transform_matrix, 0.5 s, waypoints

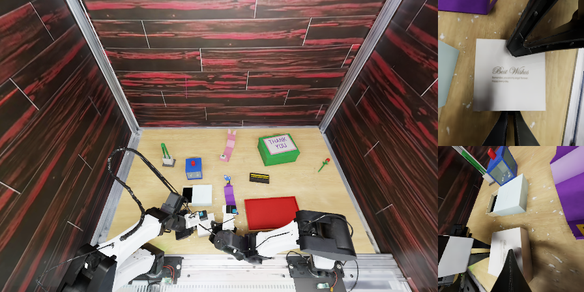R 148 85 49, 67 55 -50, 16 -76 -62, 0. L 141 165 15, 9 -48 -87, -98 -21 1, 11. Camera -123 50 883, 64 1 -77, 0 -100 -1
right matrix: 0.728 0.163 0.666 0.148 -0.334 -0.764 0.552 0.085 0.599 -0.624 -0.502 0.049; gripper: 0.000
left matrix: 0.191 -0.977 0.093 0.141 -0.849 -0.212 -0.485 0.165 0.493 0.013 -0.870 0.015; gripper: 0.011

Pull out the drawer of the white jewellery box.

right matrix: 0.753 0.163 0.638 0.143 -0.251 -0.825 0.506 0.071 0.609 -0.541 -0.580 0.023
left matrix: 0.190 -0.977 0.094 0.135 -0.848 -0.212 -0.486 0.193 0.495 0.012 -0.869 0.016; gripper: 0.009
